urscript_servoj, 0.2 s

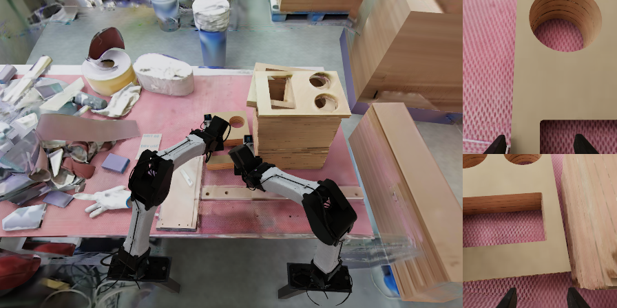R joints 43 106 69 -14 28 29, 397 -51 83, 73 3 -69, 5 -100 1, 43. L joints -29 126 97 -31 -20 -33, 497 103 46, 58 8 -81, 15 -99 1, 57. Camera -137 -6 954, 54 2 -84, 5 -100 1
servoj([0.7459, 1.8554, 1.2129, -0.2469, 0.4879, 0.5065]) # right
rq_move(138) # right
servoj([-0.5043, 2.2028, 1.6948, -0.5431, -0.3544, -0.5695]) # left
rq_move(102) # left

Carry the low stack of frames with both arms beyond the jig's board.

servoj([0.7459, 1.8554, 1.2129, -0.2469, 0.4894, 0.5065]) # right
rq_move(141) # right
servoj([-0.4982, 2.2326, 1.6675, -0.5127, -0.3559, -0.5567]) # left
